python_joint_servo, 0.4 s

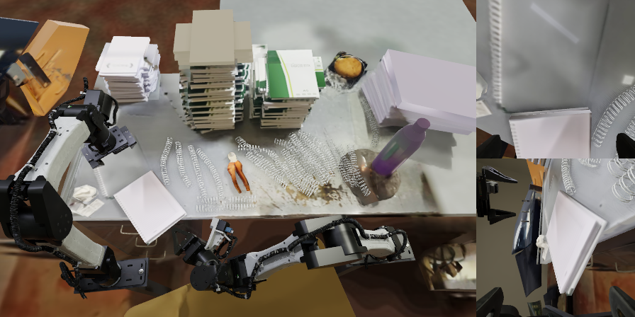R joints 96 136 84 28 57 96, 79 173 73, 78 59 -22, -2 -33 -95, 89. L joints -7 96 82 -67 -5 -38, 336 374 135, 16 6 -99, 52 -85 3, 94. Camera -144 24 911, 48 -3 -88, -9 -100 -1
right.servo_j([1.676, 2.376, 1.466, 0.494, 0.989, 1.674])
right.gripper.move(0.089)
left.servo_j([-0.120, 1.671, 1.426, -1.170, -0.081, -0.664])
left.gripper.move(0.094)

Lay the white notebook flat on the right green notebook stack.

right.servo_j([1.707, 2.863, 2.003, 0.822, 1.292, 1.592])
right.gripper.move(0.094)
left.servo_j([-0.082, 1.640, 1.567, -1.349, -0.085, -0.548])
